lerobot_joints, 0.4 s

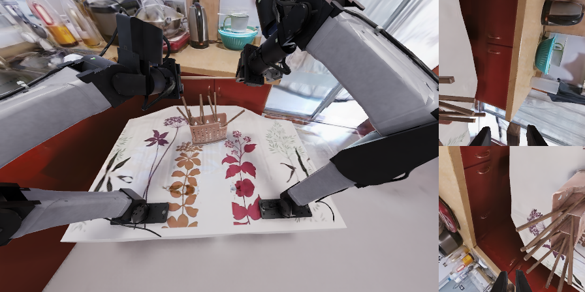R joints 26 91 109 -63 -1 108, 368 -93 348, 61 34 -71, -76 -1 -65, 9. L joints -33 73 75 -28 -19 -104, 367 117 344, 89 -17 -42, 42 0 91, 34. Camera -74 -2 563, 58 -4 -82, -4 -100 3
{"right_j1.pos": 25.6, "right_j2.pos": 91.1, "right_j3.pos": 109.3, "right_j4.pos": -63.2, "right_j5.pos": -1.4, "right_j6.pos": 108.4, "right_grip.pos": 10, "left_j1.pos": -32.8, "left_j2.pos": 73.0, "left_j3.pos": 75.5, "left_j4.pos": -28.4, "left_j5.pos": -19.4, "left_j6.pos": -104.3, "left_grip.pos": 37}

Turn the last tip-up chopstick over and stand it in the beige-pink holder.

{"right_j1.pos": 25.6, "right_j2.pos": 91.1, "right_j3.pos": 109.3, "right_j4.pos": -63.3, "right_j5.pos": -1.4, "right_j6.pos": 108.2, "right_grip.pos": 0, "left_j1.pos": -32.8, "left_j2.pos": 73.0, "left_j3.pos": 75.5, "left_j4.pos": -28.0, "left_j5.pos": -19.4, "left_j6.pos": -104.3, "left_grip.pos": 0}
